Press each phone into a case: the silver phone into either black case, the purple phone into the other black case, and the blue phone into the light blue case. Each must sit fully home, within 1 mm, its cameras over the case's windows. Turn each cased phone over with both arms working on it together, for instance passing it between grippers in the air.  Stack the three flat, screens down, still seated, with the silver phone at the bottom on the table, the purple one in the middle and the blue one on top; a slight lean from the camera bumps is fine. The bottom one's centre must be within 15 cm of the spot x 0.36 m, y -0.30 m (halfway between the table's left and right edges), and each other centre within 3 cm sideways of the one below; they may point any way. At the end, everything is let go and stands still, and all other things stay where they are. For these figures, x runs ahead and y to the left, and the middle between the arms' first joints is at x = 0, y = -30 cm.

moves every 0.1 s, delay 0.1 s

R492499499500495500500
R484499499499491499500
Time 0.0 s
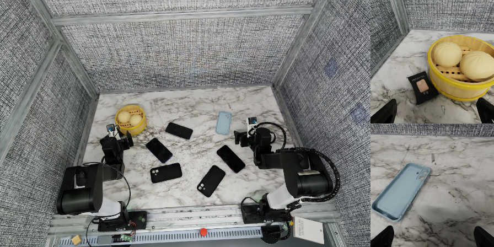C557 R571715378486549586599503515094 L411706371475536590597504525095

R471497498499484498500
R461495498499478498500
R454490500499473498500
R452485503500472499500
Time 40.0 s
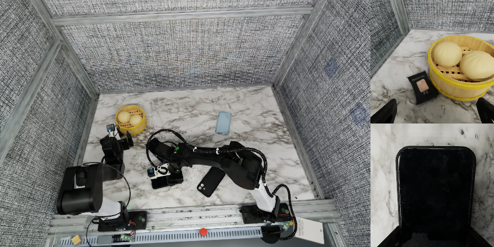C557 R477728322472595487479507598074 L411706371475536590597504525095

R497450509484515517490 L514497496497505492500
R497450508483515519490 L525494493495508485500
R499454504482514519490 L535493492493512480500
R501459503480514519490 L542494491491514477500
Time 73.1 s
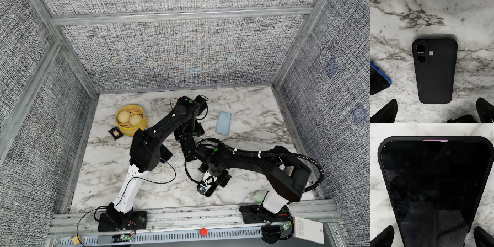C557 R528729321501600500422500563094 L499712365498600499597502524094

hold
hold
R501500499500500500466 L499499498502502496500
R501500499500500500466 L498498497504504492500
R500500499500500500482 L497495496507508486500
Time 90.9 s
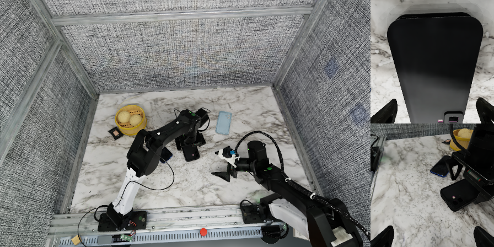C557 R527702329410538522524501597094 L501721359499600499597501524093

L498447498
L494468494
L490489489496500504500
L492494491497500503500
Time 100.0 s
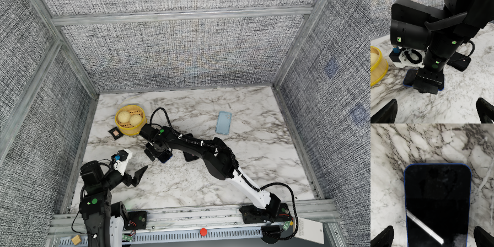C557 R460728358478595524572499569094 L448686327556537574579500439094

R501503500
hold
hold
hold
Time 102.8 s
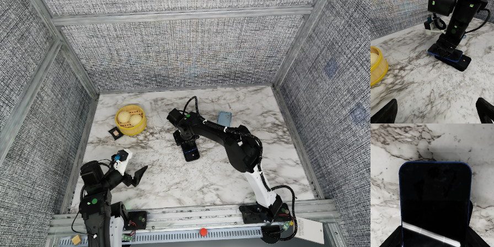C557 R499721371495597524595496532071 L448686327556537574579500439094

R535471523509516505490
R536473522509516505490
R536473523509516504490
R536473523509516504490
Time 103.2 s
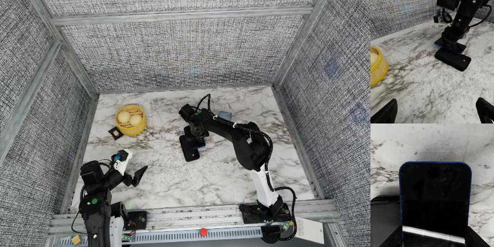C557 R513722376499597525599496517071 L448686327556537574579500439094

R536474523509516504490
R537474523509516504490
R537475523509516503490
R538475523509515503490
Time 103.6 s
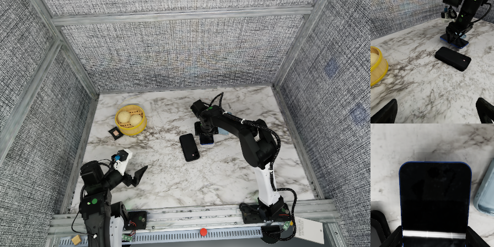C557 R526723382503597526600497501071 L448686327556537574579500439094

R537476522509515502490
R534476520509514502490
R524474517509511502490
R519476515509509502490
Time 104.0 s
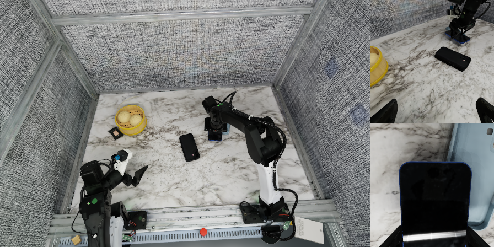C557 R538724387507596526599496487071 L448686327556537574579500439094

R515477514509508501490
R514479513509507501490
R513479513509507501490
R511479512508506501490
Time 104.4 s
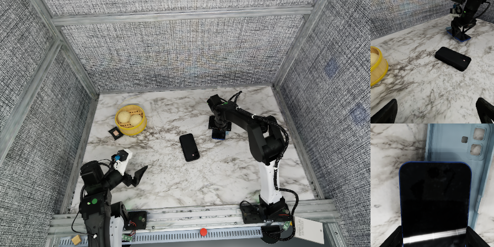C557 R543725389508596526598497481071 L448686327556537574579500439094

R509478512508506501490
R508479512508505501490
R508480511508505501490
R509481511507505500490
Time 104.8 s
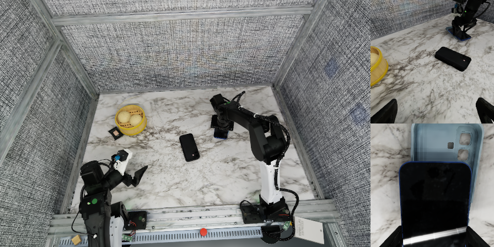C557 R546725390508596527597498478071 L448686327556537574579500439094

R507481510507505500490
R504481509507504500490
R502480508507503500490
R501481508507502500490
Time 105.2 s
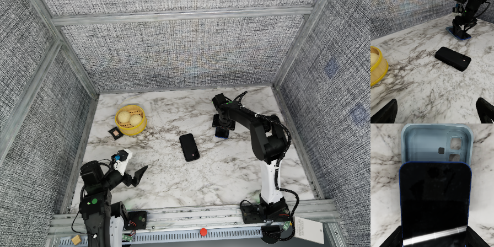C557 R547725391509596527597498476071 L448686327556537574579500439094

R501481507506502500490
R501481507506502500490
R501481507506502500490
R500482506506501500490
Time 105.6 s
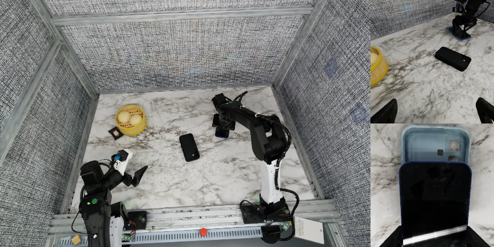C557 R548724391510595528597498475071 L448686327556537574579500439094

R499485505505501501490
R499492504
hold
R499504499
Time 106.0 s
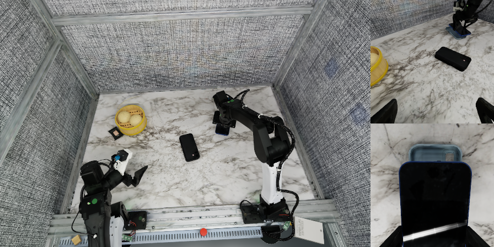C557 R548719393509594533596500473071 L448686327556537574579500439094

R499504499
R499504499
R499504499
R499504499
R499504499
R499504499
R499504499
R499504499
R501506504
R503508509
R504510513498501500490
R505509517
R505506517
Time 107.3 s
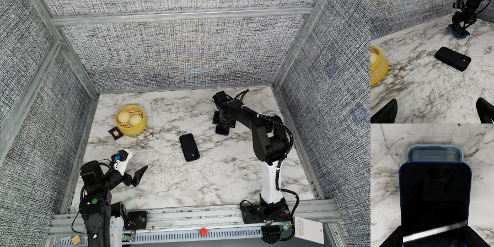C557 R548722395510594532596499472071 L448686327556537574579500439094

R504503514
R502502511
R501505509
R501508506
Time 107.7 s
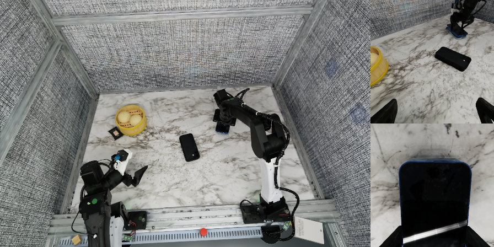C557 R549723398510594533596500471071 L448686327556537574579500439094

R501509505
R500506505
R500504505
R499502505
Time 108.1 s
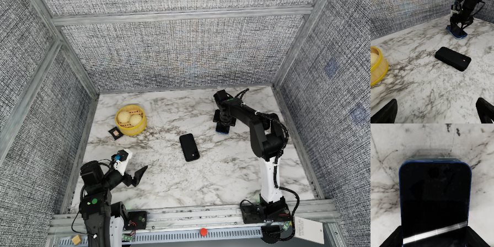C557 R550725398511594532596499471071 L448686327556537574579500439094

R499502505
R499502505
R499501505
R499500504
R500499502
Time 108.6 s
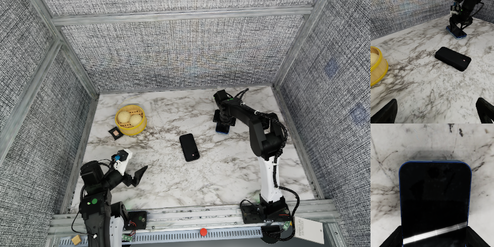C557 R550725399510594531596499472071 L448686327556537574579500439094

hold
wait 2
R500500501
R500501501
R500503501
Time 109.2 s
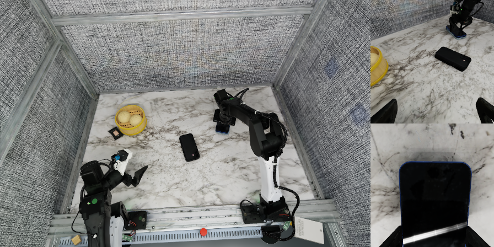C557 R549725400509594532596500472071 L448686327556537574579500439094

R500505500
R500506500
R500506499
R500505499
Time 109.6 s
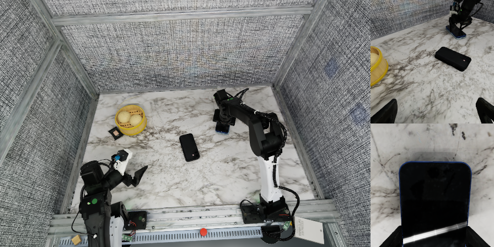C557 R549726400509594532596500472071 L448686327556537574579500439094

R500504498
R501504498
R501504498
R501504498
R501504498
R501504497
R501504497
R501504497
R501504497
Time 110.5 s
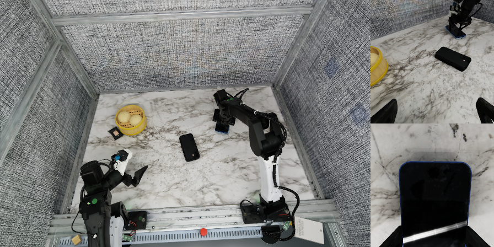C557 R549726400509594533596500472071 L448686327556537574579500439094

R501503497
R500502498
R500501498
R500501498
R500501498
R500501498
R500501498
R500501498
R500501498
R500501498
R500501498
R501501498
R501500498499500499514
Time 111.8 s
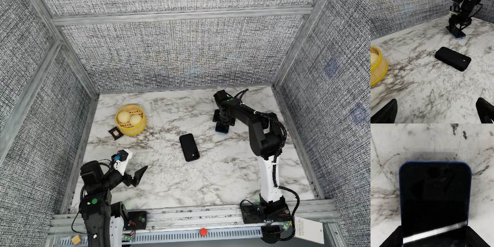C557 R549727400509594532596500472071 L448686327556537574579500439094

R500499498499500499513
R500492498499500499510
R501485499
R501485500
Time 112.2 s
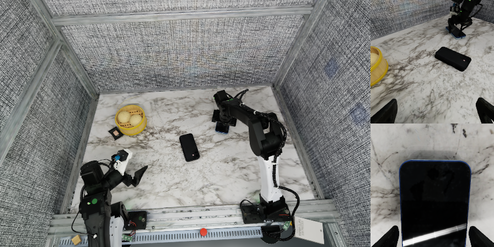C557 R550727399510595531596499472083 L448686327556537574579500439094

R500484503
R499483506
R499483506
R499484506
R499483506
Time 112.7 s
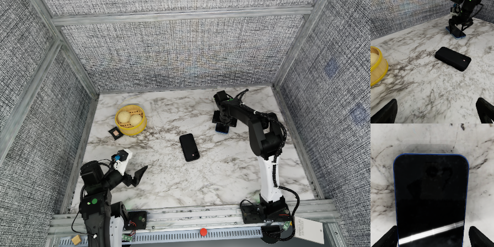C557 R550727398510595529596498472083 L448686327556537574579500439094

R499485506
R500488505
R500492503
R500494502
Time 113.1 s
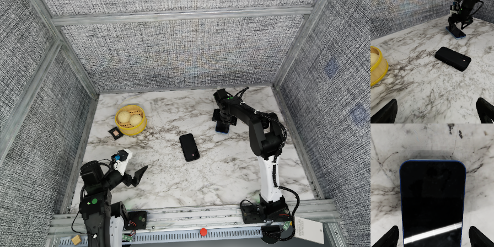C557 R550725399511595530596498472083 L448686327556537574579500439094

R499494502
R499494502
R499494502
R500495502
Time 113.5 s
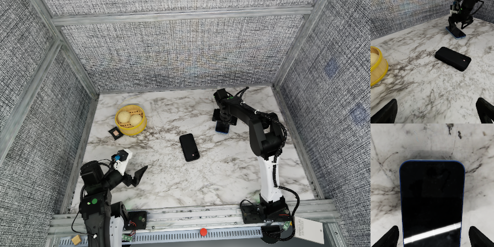C557 R550724399511595530596498472083 L448686327556537574579500439094

R500497502
hold
hold
hold
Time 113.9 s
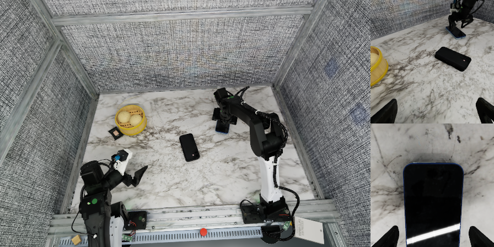C557 R550723400510594531596499472083 L448686327556537574579500439094

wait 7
R499503501499500500460
R499504502499501500460
R500507501499501500460
R501513498498501500475
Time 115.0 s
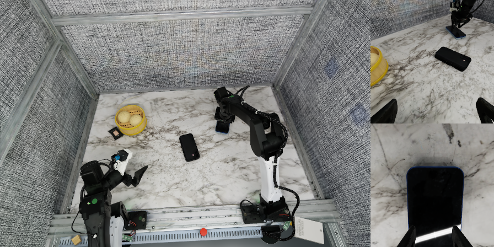C557 R549721401510594533596500472035 L448686327556537574579500439094

R501518496497501500484
R501521496
R501524496
R501527495497500499500
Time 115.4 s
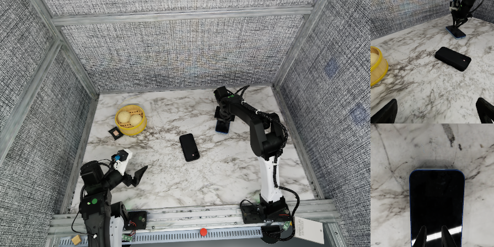C557 R549721402509593534596501472019 L448686327556537574579500439094

R501528493496500499500
R502527492495501499500
R503525492495501499500
R502525492495501499500
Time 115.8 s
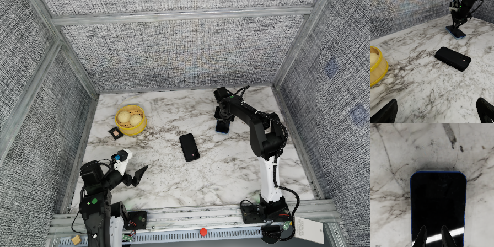C557 R549722402509593535596501472019 L448686327556537574579500439094

R502525492495501499500
R502525491495501499500
R503523492495501499500
R502517494496500499500
R501510496
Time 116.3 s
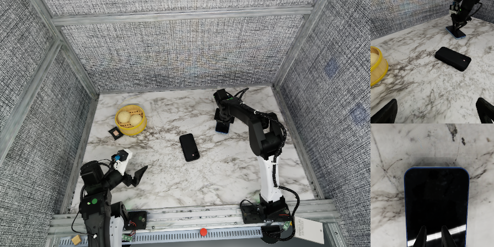C557 R549725401510594533596500472019 L448686327556537574579500439094

R500510496
R501509496
R501509496
R501506496
R500504496
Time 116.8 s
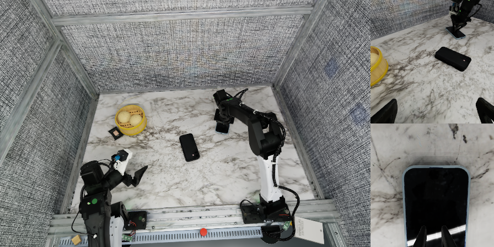C557 R549727401510594533596500472019 L448686327556537574579500439094

R500504496
R500504496
R501504497
R501504497
R501504497
R500504496
R500504496
R500504496
R501504497
R500494493498500500540
R498483490498500500540
R498484489498500500540
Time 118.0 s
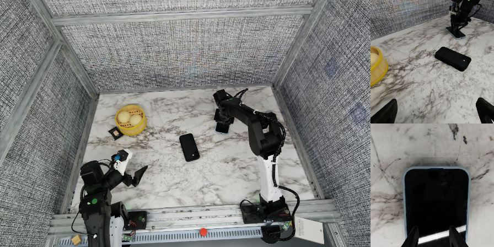C557 R549727401510594533596500472058 L448686327556537574579500439094

R500484490498500500537
R499484492498500501528
R495484495499499502510
R493484497500498503500
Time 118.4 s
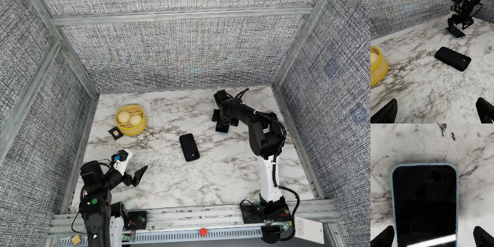C557 R552727400514594531595496470094 L448686327556537574579500439094

R493484497500498503500
R493484497500498503500
R493484498501498503500
R495484501502499502500
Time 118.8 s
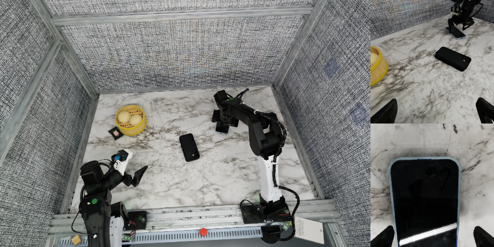C557 R550728396511596526596496471094 L448686327556537574579500439094

R498482510506500501500
R501483513507501500500
R502486512506501500500
R503492510505501499500
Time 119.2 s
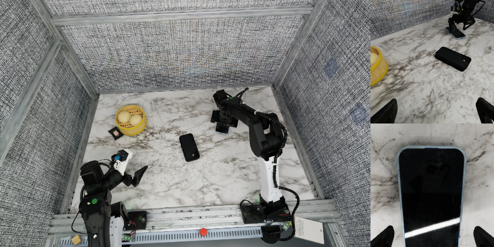C557 R549724397509596528596499472094 L448686327556537574579500439094

R503497507504501499500
R502499505
R502500504
R502501502
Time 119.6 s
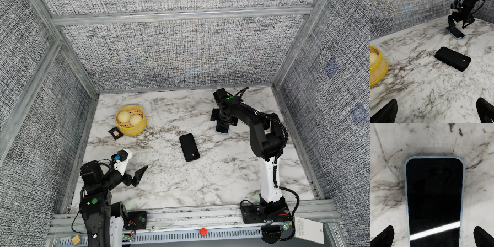C557 R549723398510595531596499471094 L448686327556537574579500439094

R502501500
R501502499
R501502498
R500502498
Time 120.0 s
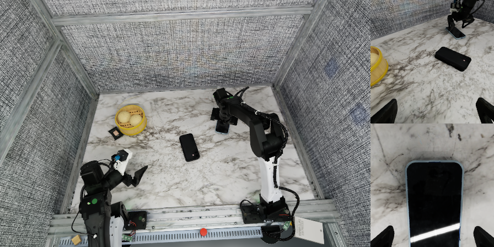C557 R549722399510594532596499471094 L448686327556537574579500439094

R500502497
R500502497
R501502497
R501502498
R500502498
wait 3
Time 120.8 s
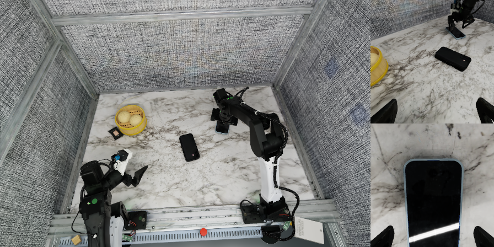C557 R549723399510594531596499471094 L448686327556537574579500439094

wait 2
R499504498
R499508497
R499510496
R498509498
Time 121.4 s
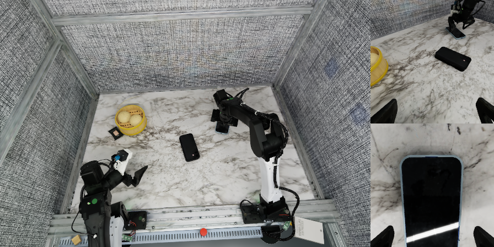C557 R550725397511595530596498471094 L448686327556537574579500439094

R497506500
R497506501
R497507501
R497508501
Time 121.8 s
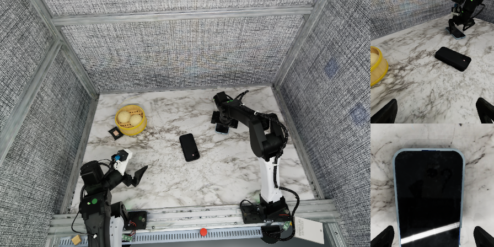C557 R550727396511595530596498471094 L448686327556537574579500439094

R497505502
R496504502
R497504501
R497504500
